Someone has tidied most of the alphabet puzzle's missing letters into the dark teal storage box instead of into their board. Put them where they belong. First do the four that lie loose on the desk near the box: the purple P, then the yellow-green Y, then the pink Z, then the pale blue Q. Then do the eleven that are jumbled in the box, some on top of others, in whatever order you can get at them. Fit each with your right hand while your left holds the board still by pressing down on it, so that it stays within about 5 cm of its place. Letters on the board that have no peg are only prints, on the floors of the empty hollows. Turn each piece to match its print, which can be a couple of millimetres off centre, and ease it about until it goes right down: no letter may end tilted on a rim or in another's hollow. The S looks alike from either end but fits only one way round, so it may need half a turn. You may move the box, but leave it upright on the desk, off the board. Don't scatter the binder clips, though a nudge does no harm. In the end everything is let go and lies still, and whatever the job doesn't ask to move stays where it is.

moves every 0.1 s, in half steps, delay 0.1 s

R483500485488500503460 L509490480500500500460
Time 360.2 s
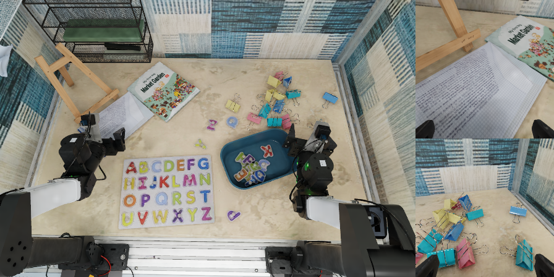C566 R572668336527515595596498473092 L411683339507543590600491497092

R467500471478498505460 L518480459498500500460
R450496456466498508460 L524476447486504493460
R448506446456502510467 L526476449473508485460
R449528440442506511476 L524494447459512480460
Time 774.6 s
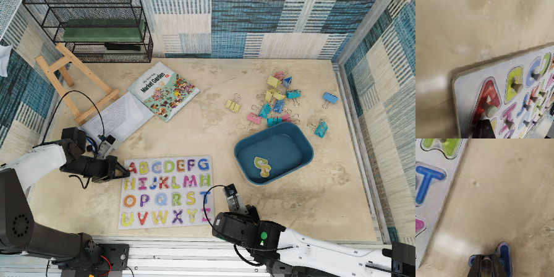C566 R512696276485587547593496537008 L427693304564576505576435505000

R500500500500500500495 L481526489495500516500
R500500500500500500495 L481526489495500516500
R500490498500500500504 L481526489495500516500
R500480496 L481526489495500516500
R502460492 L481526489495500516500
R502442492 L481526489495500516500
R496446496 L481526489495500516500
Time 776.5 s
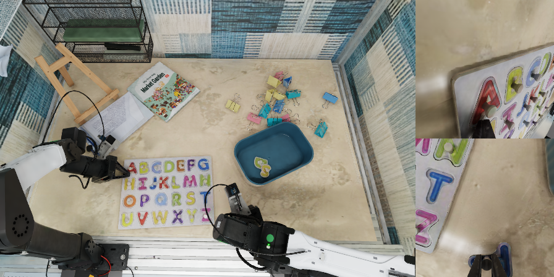C566 R512689275485587547593496537008 L427693304564576505576435505000

L481526489495500516500
L481526489495500516500
L481526489495500516500
R496490502498484500500 L481526489495500516500
R490478504498468500500 L481526489495500516500
R478472505496454498500 L481526489495500516500
R470474505492446498500 L481526489495500516500
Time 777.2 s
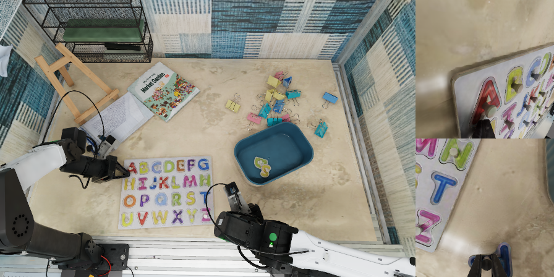C566 R512687276482586547591496542008 L427693304564576505576435505000

R464486502490440494500 L481526489495500516500
R460496500490436492500 L481526489495500516500
R454500498490432494500 L481526489495500516500
R448500500490432496500 L481526489495500516500
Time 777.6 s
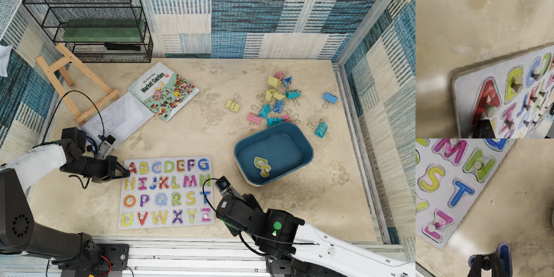C566 R508683278475588540579495562008 L427693304564576505576435505000

R446500504492432500500 L481526489495500516500
R442498505492432502500 L481526489495500516500
R444500505494432502500 L481526489495500516500
R444500503494434502500 L481526489495500516500
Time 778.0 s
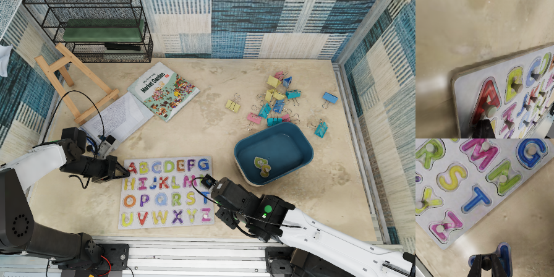C566 R502684281469591529559494581008 L427693304564576505576435505000

R444504503494434504500 L481526489495500516500
R446506502492434502500 L481526489495500516500
R450512502492434502500 L481526489495500516500
R454516500492434502500 L481526489495500516500
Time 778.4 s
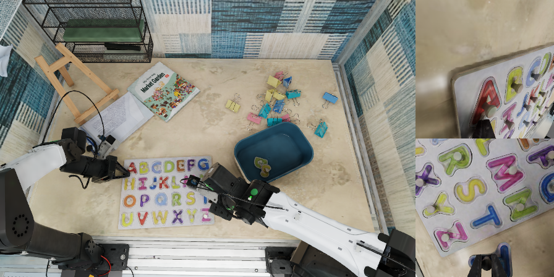C566 R494684283465592518534494594008 L427693304564576505576435505000

R470526491492444502500 L481526489495500516500
R481532485492456502500 L481526489495500516500
R489530482492466502500 L481526489495500516500
R487526487492474504500 L481526489495500516500
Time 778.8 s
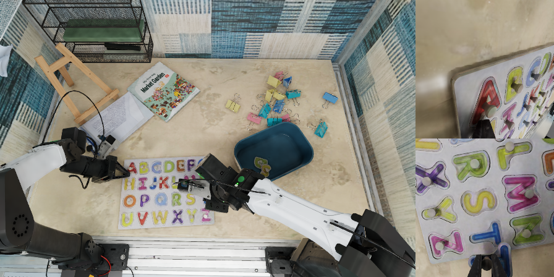C566 R490688284464593509512495599008 L427693304564576505576435505000

R487524489492478506500 L481526489495500516500
R488520491492482506500 L481526489495500516500
R490520490492486506500 L481526489495500516500
R491522488490490506500 L481526489495500516500
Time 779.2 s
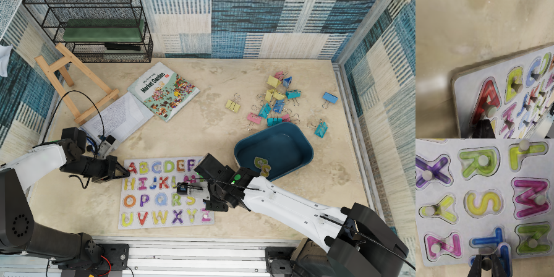C566 R490690284464593506504495600008 L427693304564576505576435505000

R491520488490492506500 L481526489495500516500
R493518486490494506500 L481526489495500516500
R497514486490494506500 L481526489495500516500
R499514484490494504500 L481526489495500516500
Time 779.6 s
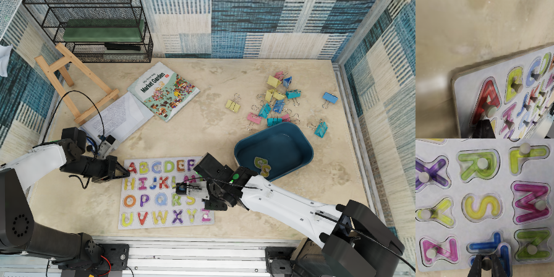C566 R488691285463593507502494600008 L427693304564576505576435505000

R501514482488494505500 L481526489495500516500
R501516482488494505500 L481526489495500516500
R501514482490496502500 L481526489495500516500
R501510486492496500500 L481526489495500516500
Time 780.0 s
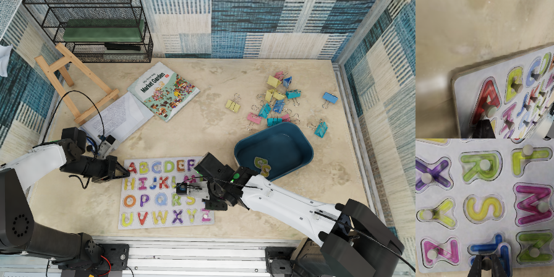C566 R488692284462592504501496600008 L427693304564576505576435505000

R500504492 L481526489495500516500
R498500496 L481526489495500516500
L481526489495500516500
L481526489495500516500
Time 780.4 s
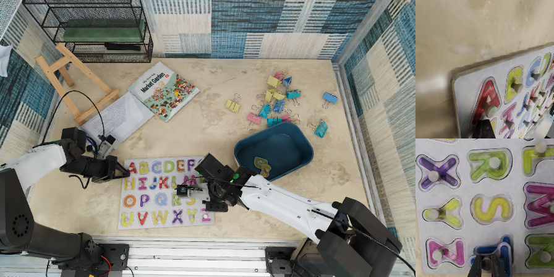C566 R488693282461592501499499600008 L427693304564576505576435505000

L481526489495500516500
L481526489495500516500
R500502504502502502500 L481526489495500516500
R500504506504502504500 L481526489495500516500
R500504506504502504500 L481526489495500516500
R500502506 L481526489495500516500
R498498506 L481526489495500516500
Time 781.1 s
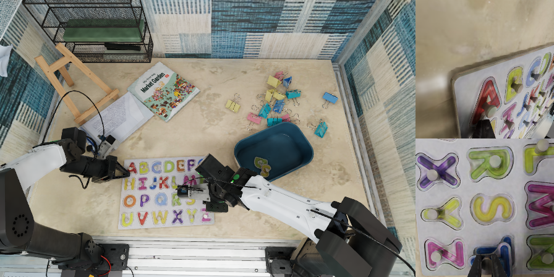C566 R488694282461592501500499600008 L427693304564576505576435505000

R498498506 L481526489495500516500
R500498504 L481526489495500516500
L481526489495500516500
L481526489495500516500
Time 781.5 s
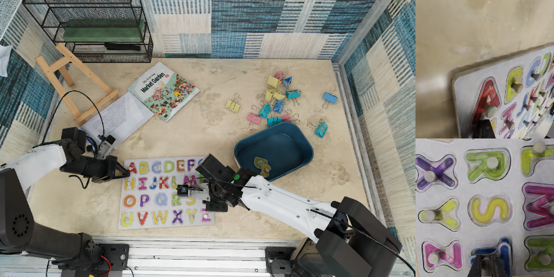C566 R488694283460592502500498600008 L427693304564576505576435505000

L481526489495500516500
L481526489495500516500
L481526489495500516500
L481526489495500516500
L481526489495500516500
L481526489495500516500
L481526489495500516500
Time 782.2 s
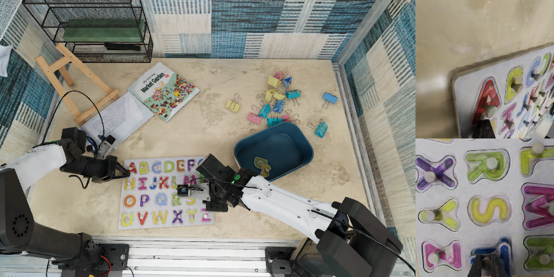C566 R488694283460591502500497600008 L427693304564576505576435505000

L481526489495500516500
L481526489495500516500
R502504500 L481526489495500516500
R502506500 L481526489495500516500
R500506502 L481526489495500516500
R500506502 L481526489495500516500
R498508502 L481526489495500516500
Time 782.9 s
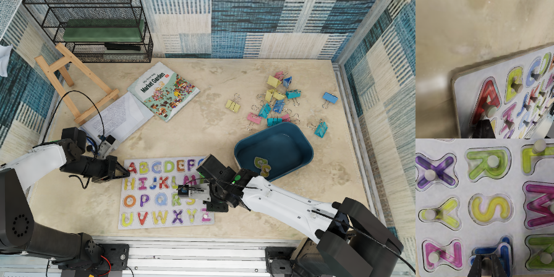C566 R488694283460591502500498600008 L427693304564576506576435505000

R498512502 L481526489495500516500
R498510502 L481526489495500516500
R498508502 L481526489495500516500
R500508502 L481526489495500516500
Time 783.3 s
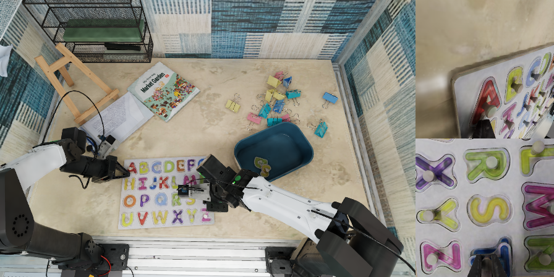C566 R488694283459591503500497600008 L427693304564576506576435505000

R502510500 L481526489495500516500
R500510500 L481526489495500516500
R502510500 L481526489495500516500
R502508500 L481526489495500516500
R502508498 L481526489495500516500
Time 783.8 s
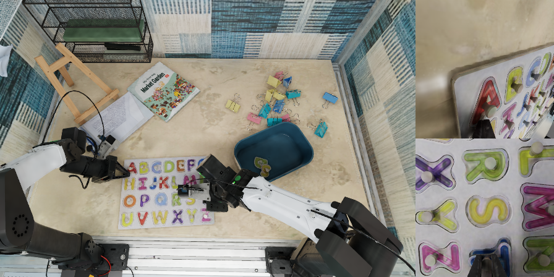C566 R488695283459591503500497600008 L427693304564576506576435505000

R502504500 L481526489495500516500
L481526489495500516500
L481526489495500516500
L481526489495500516500
L481526489495500516500
R494502498 L481526489495500516500
R490504498500498500500 L481526489495500516500
R488502499 L481526489495500516500
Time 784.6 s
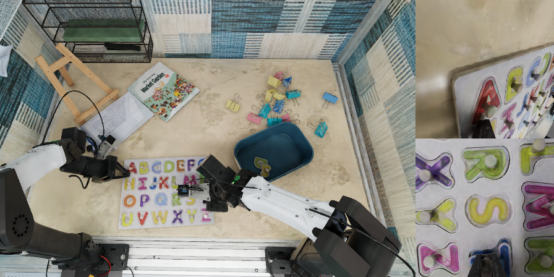C566 R488695283459591503500497600008 L427693304564576506576435505000

R488500501502498502500 L481526489495500516500
R492500500 L481526489495500516500
R494500502 L481526489495500516500
R494498502 L481526489495500516500
R494500500 L481526489495500516500
R492500500 L481526489495500516500
R492498500 L481526489495500516500
R494498500 L481526489495500516500
R494498502 L481526489495500516500
R496498502 L481526489495500516500
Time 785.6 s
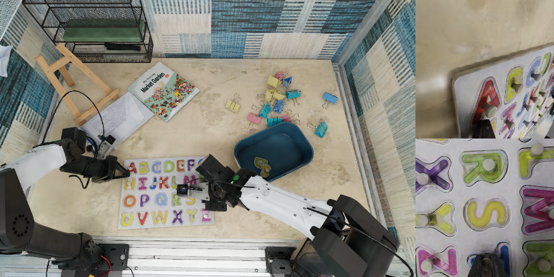C566 R487695284459591503500497600008 L427693304564576506576435505000

R496498502 L481526489495500516500
R496498502 L481526489495500516500
R496498502 L481526489495500516500
R496498502 L481526489495500516500
L481526489495500516500
R496498502 L481526489495500516500
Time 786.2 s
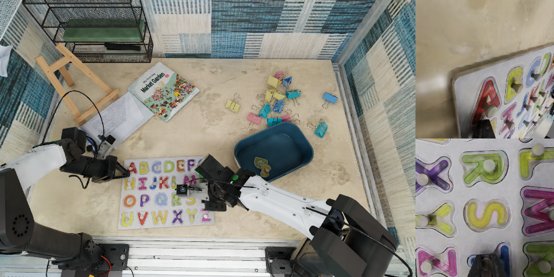C566 R487695284459591503500496600008 L427693304564576506576435505000

L481526489495500516500
L481526489495500516500
L481526489495500516500
R498500500502498506500 L481526489495500516500
R498502496502498508500 L481526489495500516500
R498502496503498512500 L481526489495500516500
R500504496503498516500 L481526489495500516500
R500504496503498516500 L481526489495500516500
R500504494501496516500 L481526489495500516500
R502506492499496514500 L481526489495500516500
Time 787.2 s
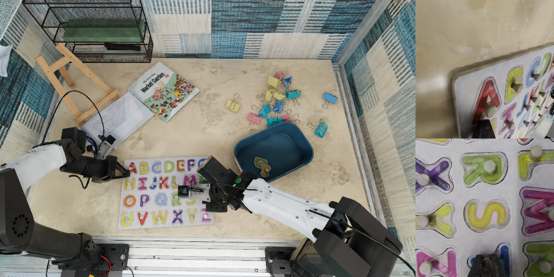C566 R487696284456589505500494600008 L427693304564576506576435505000

R504508494499496512500 L481526489495500516500
R504506494500496508500 L481526489495500516500
R504506494500496506500 L481526489495500516500
R504506496 L481526489495500516500
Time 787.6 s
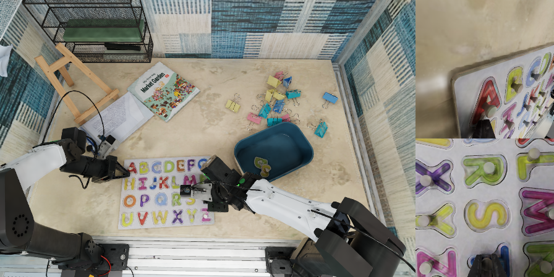C566 R487696284452588504500495600008 L427693304564576506576435505000

R504506496 L481526489495500516500
R504506496 L481526489495500516500
R504506496 L481526489495500516500
R504506496 L481526489495500516500
R504506496 L481526489495500516500
R504506496 L481526489495500516500
R504506496 L481526489495500516500
R504506496 L481526489495500516500
R504506496 L481526489495500516500
R504506496 L481526489495500516500
R504506496 L481526489495500516500
R504506496 L481526489495500516500
R502502498500500502521 L481526489495500516500
R500498498500500500521 L481526489495500516500
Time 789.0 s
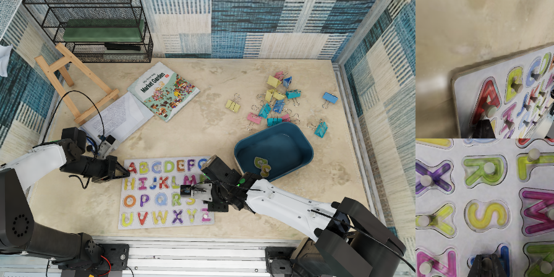C566 R487696284451587504500495600011 L427693304564576506576435505000

R502496498500500498514 L481526489495500516500
R506494494 L481526489495500516500
R508482496 L481526489495500516500
R508472494 L481526489495500516500
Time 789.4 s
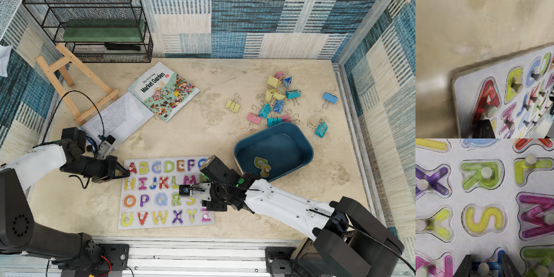C566 R486695284451587505500494600028 L427693304564576506576435505000

R510458492 L481526489495500516500
R512448491 L481526489495500516500
R514438489498510498500 L481526489495500516500
R514436489498518498500 L481526489495500516500
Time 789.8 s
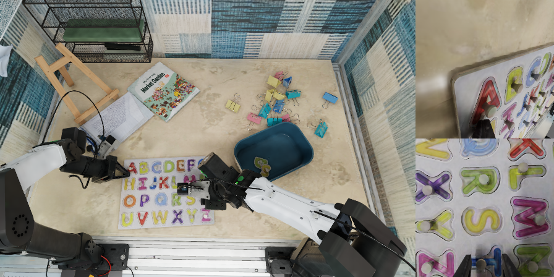C566 R485691285451587506500493600028 L427693304564576506576435505000

R517442487496534496500 L481526489495500516500
R522448491496546494500 L481526489495500516500
R528452495494554492500 L481526489495500516500
R530452501496558494500 L481526489495500516500
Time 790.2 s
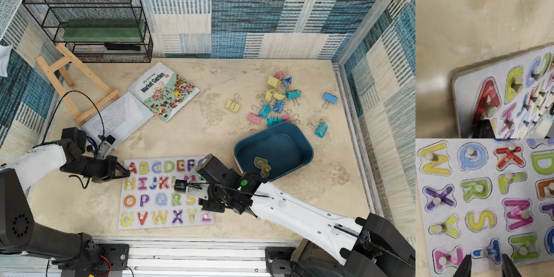C566 R485684284453587513513493599028 L427693304564576506576435505000

R536452506496562494500 L481526489495500516500
R540454506496562494500 L481526489495500516500
R544456510498562494500 L481526489495500516500
R548460510498562494500 L481526489495500516500
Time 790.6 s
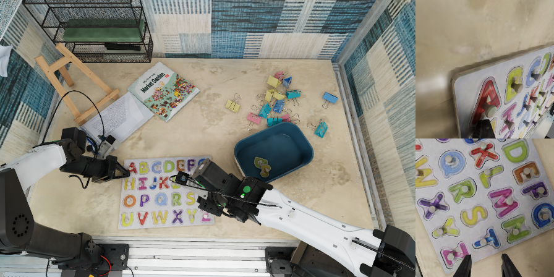C566 R487678286460589523538493592028 L427693304564576506576435505000

R553466512498564494500 L481526489495500516500
R555468512498564494500 L481526489495500516500
R557470513498564494500 L481526489495500516500
R559470513498562496500 L481526489495500516500
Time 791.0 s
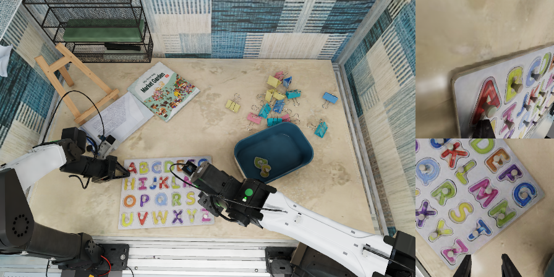C566 R492674288470590532562492578028 L427693304564576506576435505000

R561472513498562496500 L481526489495500516500
R563474513498562496500 L481526489495500516500
R563476515500562496500 L481526489495500516500
R563480515500562494500 L481526489495500516500
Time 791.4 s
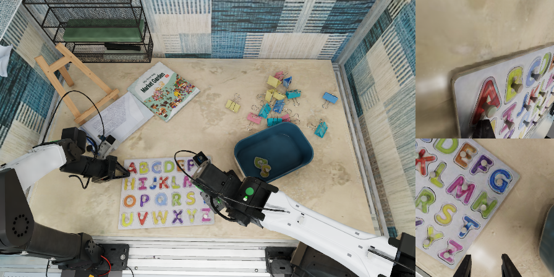C566 R497672291481591537580492559028 L427693304564576506576435505000

R565484515498562494500 L481526489495500516500
R567488515498562494500 L481526489495500516500
R569494517498564492500 L481526489495500516500
R569496515496562490500 L481526489495500516500
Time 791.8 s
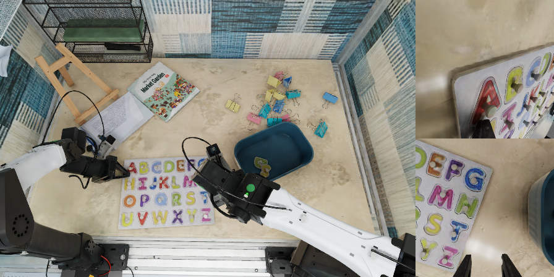C566 R503670293492591540593493535028 L427693304564576506576435505000

R567494515496562492500 L481526489495500516500
R569492513496562492500 L481526489495500516500
R569492511498562492500 L481526489495500516500
R569494511496562492500 L481526489495500516500
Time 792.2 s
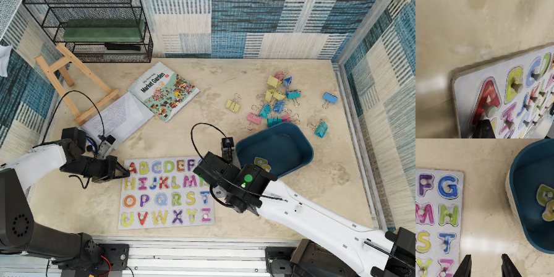C566 R509670297504592538599492508028 L427693304564576506576435505000

R568494509496562490500 L481526489495500516500
R570494509496562490500 L481526489495500516500
R570492507496560490500 L481526489495500516500
R572492507496560490500 L481526489495500516500
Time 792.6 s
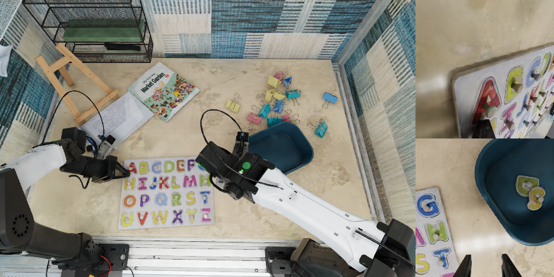C566 R515671300515593533598492480028 L427693304564576506576435505000

R572492505496560490500 L481526489495500516500
R570492503494560492500 L481526489495500516500
R570492501494560492500 L481526489495500516500
R570494501492558492500 L481526489495500516500
